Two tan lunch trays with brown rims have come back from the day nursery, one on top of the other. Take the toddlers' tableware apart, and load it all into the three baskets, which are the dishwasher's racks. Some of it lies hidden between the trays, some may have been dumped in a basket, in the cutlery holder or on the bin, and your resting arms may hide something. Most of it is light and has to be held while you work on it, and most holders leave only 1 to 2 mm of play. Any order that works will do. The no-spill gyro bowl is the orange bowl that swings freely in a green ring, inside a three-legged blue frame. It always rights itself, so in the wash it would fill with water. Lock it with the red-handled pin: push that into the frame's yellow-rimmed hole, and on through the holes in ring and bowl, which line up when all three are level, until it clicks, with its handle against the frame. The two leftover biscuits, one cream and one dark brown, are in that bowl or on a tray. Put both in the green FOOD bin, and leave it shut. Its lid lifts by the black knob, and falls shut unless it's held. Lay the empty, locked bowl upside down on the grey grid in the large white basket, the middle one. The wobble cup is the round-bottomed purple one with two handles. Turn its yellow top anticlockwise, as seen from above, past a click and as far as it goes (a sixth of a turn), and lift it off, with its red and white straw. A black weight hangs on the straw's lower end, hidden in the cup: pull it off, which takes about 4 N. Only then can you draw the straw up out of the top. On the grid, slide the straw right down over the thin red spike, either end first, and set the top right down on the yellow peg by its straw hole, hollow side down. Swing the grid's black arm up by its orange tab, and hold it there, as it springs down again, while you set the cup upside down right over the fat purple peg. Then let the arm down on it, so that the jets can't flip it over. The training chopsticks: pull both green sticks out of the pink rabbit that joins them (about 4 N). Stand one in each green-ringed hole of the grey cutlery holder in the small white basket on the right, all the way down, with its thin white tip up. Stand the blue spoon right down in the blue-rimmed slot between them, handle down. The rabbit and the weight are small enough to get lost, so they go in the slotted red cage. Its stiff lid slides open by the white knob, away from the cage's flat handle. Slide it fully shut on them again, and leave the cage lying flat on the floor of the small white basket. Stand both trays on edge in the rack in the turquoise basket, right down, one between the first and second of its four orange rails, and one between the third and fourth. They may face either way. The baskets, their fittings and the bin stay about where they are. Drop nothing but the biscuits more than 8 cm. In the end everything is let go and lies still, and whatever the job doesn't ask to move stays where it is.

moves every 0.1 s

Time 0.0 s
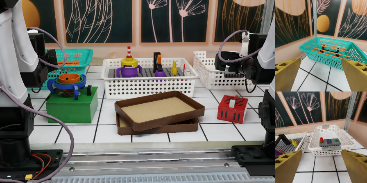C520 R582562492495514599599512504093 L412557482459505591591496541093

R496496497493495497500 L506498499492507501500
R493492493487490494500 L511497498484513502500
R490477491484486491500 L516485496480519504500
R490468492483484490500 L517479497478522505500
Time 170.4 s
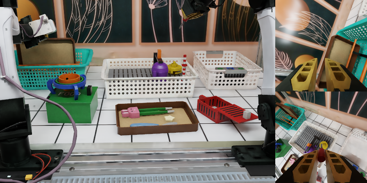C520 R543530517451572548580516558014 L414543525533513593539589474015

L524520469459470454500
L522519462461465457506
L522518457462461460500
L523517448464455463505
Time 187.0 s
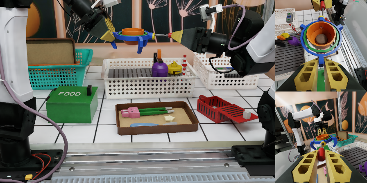C520 R523532452403484518514521597014 L483538459570571488483500401009

R495502505
R494501505499498500490
R493501504 L502499499
R493500503 L503498498
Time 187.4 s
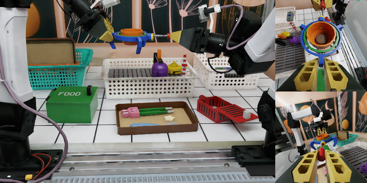C520 R522533453403484517514522597014 L482538460569571489484500401009

R500500500500500500490 L503498498
R500500500 L504498498
R501500500 L504498498
L504498498
R505500500501502500490 L502498499
R509500501501503500490 L501498500
R511501502502504500490 L500498500499500498492
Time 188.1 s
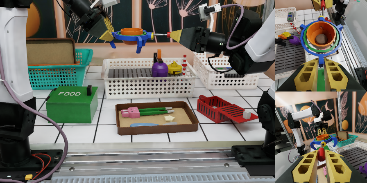C520 R523532452403483518514521597014 L482537460570570489484500401009

R510504502501504500490
R508507502499503500490 L497501502
R507507501 L495502502499499501492
R505505500 L496502502
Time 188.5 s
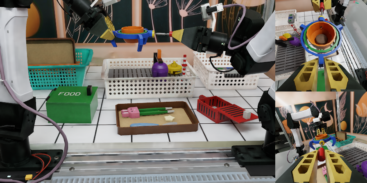C520 R524532453403483519516520597014 L483537460571569489484501401009

R503505499 L497503500
R502506498499500500490 L498503499
R502506497 L499503499499500501492
R502506497 L499503498
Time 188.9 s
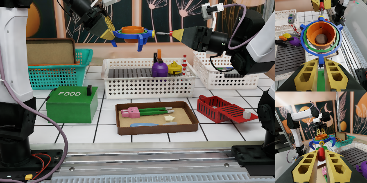C520 R524532453403483520516519597014 L483537460571569489484501401009

R501506497 L499503498499501501492
R501506497 L499503498
R501506497499500499490 L499503498
R501506497 L499504498
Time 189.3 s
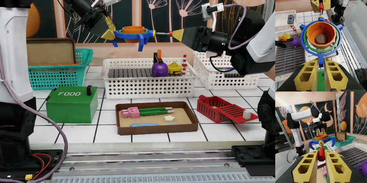C520 R524532453403483520516519597014 L483536460571569488483501401009

R501506497 L498504499
R501508498 L498504499
R501508498 L497504500
R500508499 L497504500
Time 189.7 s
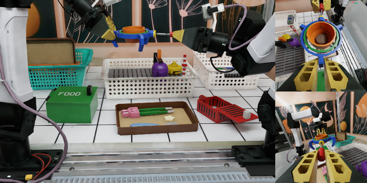C520 R524532452403483520516519597014 L484536459571569488483501402009

R500505500 L497504500
R500503500 L497504499
R500503500 L498504499
R500502500 L498503499
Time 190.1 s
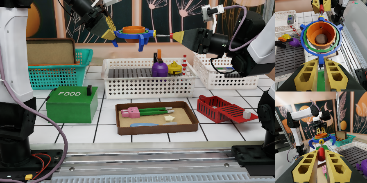C520 R524533452403484520516520597014 L484536459571569488483501402009

L498503499
L498503499
L498503499
L498502500
L499502500
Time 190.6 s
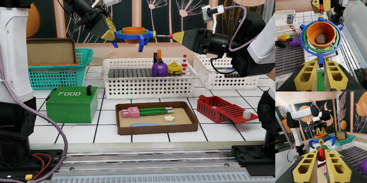C520 R524533452403484520516520597014 L484537459571569487483500402009

hold
hold
L498502500
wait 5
L501500499
R500499500 L501501499
hold
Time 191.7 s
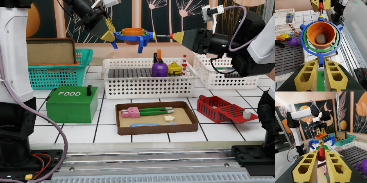C520 R524533452403484520516520597014 L483538459570570487482499402009

R499499499 L501500500
R499499499500499501490 L502499500501501500492
R499498498 L502499500
R498498498 L503499499
R498498497 L503499499
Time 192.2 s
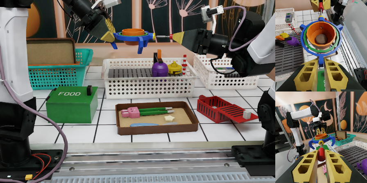C520 R524534452403484520516521596014 L483538459570570487482499402009

R498497497501498501490 L504499498
R498497498 L504498498501502500492
R498497497 L505498498
R497497497 L505498498
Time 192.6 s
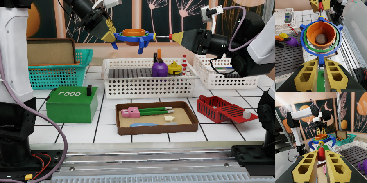C520 R524534452403484519515521597014 L484538458570570486482499402009

R497497496 L505498497
R498497497501498501490 L505498497501502500492
R499497498 L504498498
R499497498 L504498498
R499497498 L504498499
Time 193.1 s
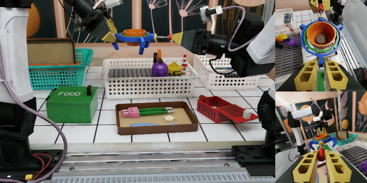C520 R523534451403484518514521597014 L484538458570570486481499402009

R499497499 L503498499
R499497499 L503498499
R500496500 L502498500
R500496500 L501498501
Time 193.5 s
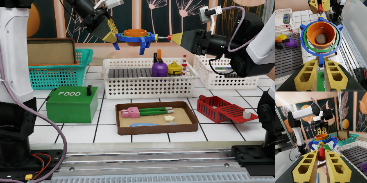C520 R523534451403484517513522597014 L485538457570570485480499402009

R500496500 L501498501
R500496500 L501498501
R500497500 L501498501
R500497500
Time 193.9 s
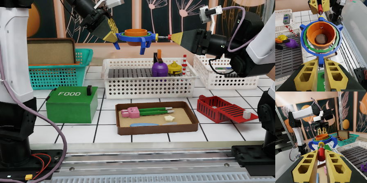C520 R523534451403484516513521597014 L485538457570570485479499402009

R500498501
hold
hold
hold
R499499500500504500490
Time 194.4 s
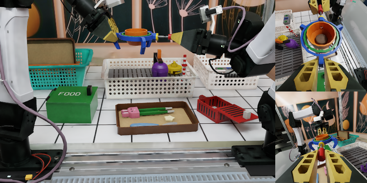C520 R523533450403483516513521597014 L485537457570570485479500402009

R498499499500507500490
R497500499500507500490
R496501500501505500490
R494502501 L499502500
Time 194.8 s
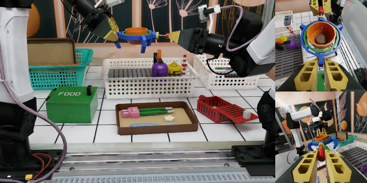C520 R521532450404483521517521596014 L486537457570569485479500402009

R492502501
R490503502 L501501500500500499492
R488503502500500499490 L503499499500501498492
R488502502 L505498498500501497492
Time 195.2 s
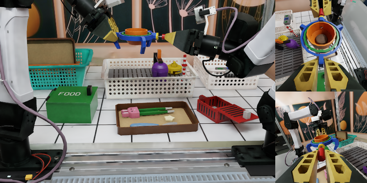C520 R518533451404482523519522596014 L485537457570570485479500402009

R491500501 L506497498499501496492
R491501501501498498490 L509495496499502494492
R490501501501498498490 L511493496499503493492
R489502502501498497490 L513491495499503492492
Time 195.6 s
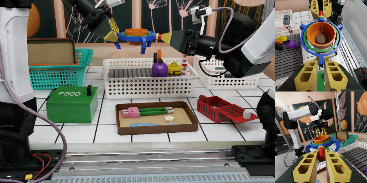C520 R516534451404483522518523596014 L486537457569571485479500402009

R490502501500498498490 L514490495499503491492
R489501501500498497490 L517488493498504489492
R487501500500497497490 L520486492498505487492
R486501499500496497490 L523484491498505486492
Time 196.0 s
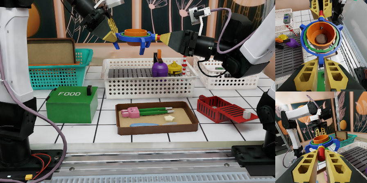C520 R516534451404483524520523595014 L485538458569571486479500402009

R486501499500496497490 L523484490498506486492
R487501498500496497490 L524484490498506486492
R488500497500495498490 L524484489497506486492
R488500497500495498490 L525484489498506485492
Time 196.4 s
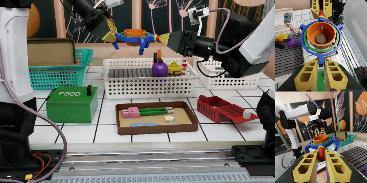C520 R515534452405483525521522595014 L484538458568572486480500402009

R488500497500495498490 L525484489498506485492
R489499496500495498490 L526483488497506485492
R489498496500495498490 L526483487497506485492
R489498496500495498490 L526483487497506485492
R489498496500495498490 L526483487497506485492
R489498496500495498490 L526483487497506485492
R497496497502497499490 L519488490497505489492
R505493498503498500490 L512492493498503492492
R505493498503498500516 L507495496498501495492
R504493498503498500516 L502498499499500497492
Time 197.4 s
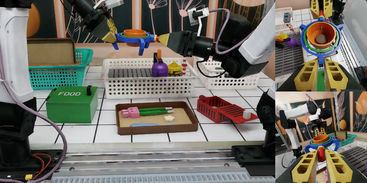C520 R515535452404483524520523595016 L484538458568572486480500402009

R510495495503497500513 L502498499499500497492
R516497493502497499500 L502498499499500497492
R523497491501497499500 L502498499499500497492
R525500487500496498500 L502498500499500497492
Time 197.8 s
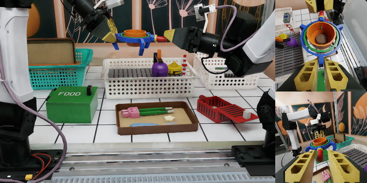C520 R520531452405480525521519596029 L484538458568572486480500402009

R523506486498495497500 L502498499499500497492
R519509487497495497500 L502498500499500497492
R511510488496495497500 L502498499499500497492
R510510489496496497500 L502498499499500497492
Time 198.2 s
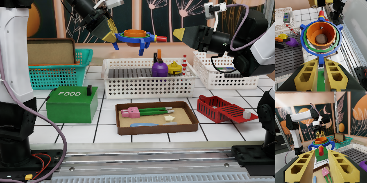C520 R525530451405480523520518596029 L484538458568572486480500402009

R510508491497496497500 L503498499499500497492
R512509493497498497500 L503498499
R511510493496498497500 L502499499
R511510492496498497500
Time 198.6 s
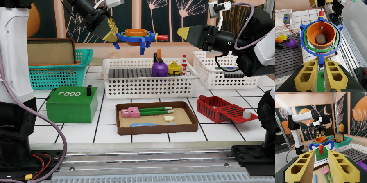C520 R528529450405480523520517596029 L485538457569570485479499402009

R510509493496498498500
R507510494496497498500
R504511494496497497500
R503512495496497497500
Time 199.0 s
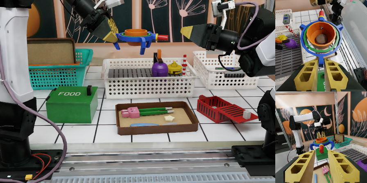C520 R529529449405480523520517597029 L485538457570570485479499402009

R503513497495498497500
R503513497495499497500
R503513498495499497500
R502511498495499498500
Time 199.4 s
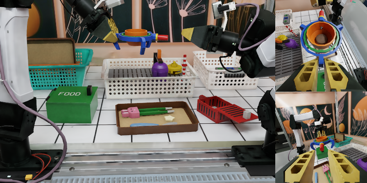C520 R530530448404481522519517597029 L485538457570570485479499402009

R501508499496499498500
R500506500497499499500
R500503500
hold
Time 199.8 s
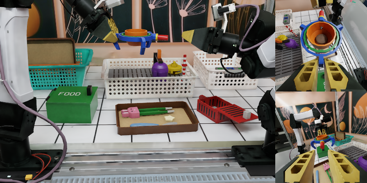C520 R530531448404483522518519596029 L485538457570570485479499402009

hold
hold
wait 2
L486509505501494500492
L473520511501487500492
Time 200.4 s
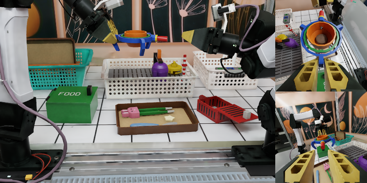C520 R530532448404483522518520596029 L485539458570570485480499402009

R493513504485498497500 L460527515502481500492
R486526506470496494500 L457525518505479500492
R480536508456495491500 L457523519506480500492
R476538509451496489500 L457524519506480500492
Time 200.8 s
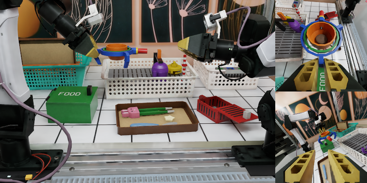C520 R527540449402495520516546587029 L469551461572570500505496400009

R477537510449502486506 L461523518505482500492
R480540509448505482506 L466521515505484501492
R484543507449510477506 L480509512505491501492
R488544504451512472500 L491500509505495501492
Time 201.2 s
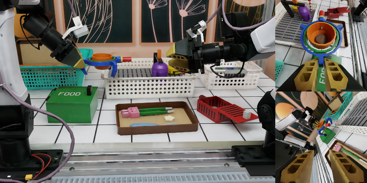C520 R520551451404522519529579555036 L459559464571570511520495402009

R493546500455514466505 L497495507505499501492
R499549496458515461500 L498495504504499501492
R506548492465515455505 L498495503503499501492
R512546489470514451500 L498496502503499501492
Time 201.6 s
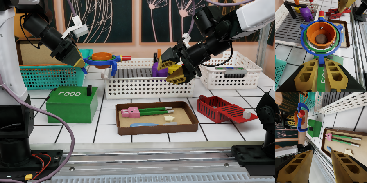C520 R517563451422561513562576516042 L459558465571569513521498402009

R517542487477511447500 L498497502
R522539486482509445500 L498498501
R525535485488504444500
R527531485492501445500
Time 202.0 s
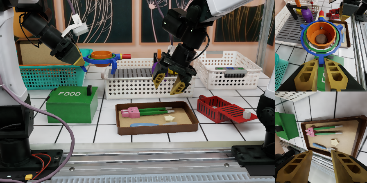C520 R518573448457590503590543502043 L459557465571569515521499402009

R525523487496498454500
R522515491499497463500
R518506494500498476500
R513500498501499485500
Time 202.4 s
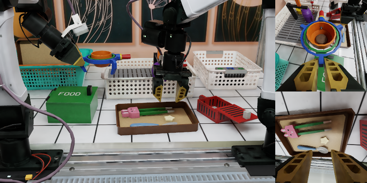C520 R522580445493600499600507503043 L458557465570569515521499402009

R509497498501500491500
R505497499501499494500
R502496499500499495500
R501496499500499496500
